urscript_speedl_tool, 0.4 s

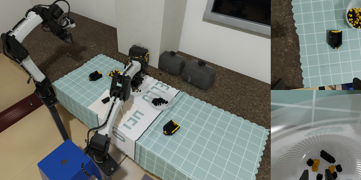R -5 893 955, -12 99 12, 55 -3 84, 22. L -443 611 1126, 34 89 31, 71 -2 -70, 94. Camera 921, 0 69 73, 100 0 0

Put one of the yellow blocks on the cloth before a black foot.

speedl(in_tool([-0.011, 0.004, -0.001, -0.02, -0.05, 0.01]), a=5) # right
rq_move(195) # right
speedl(in_tool([0.000, 0.000, 0.000, 0.00, 0.00, 0.00]), a=5) # left
rq_move(0) # left
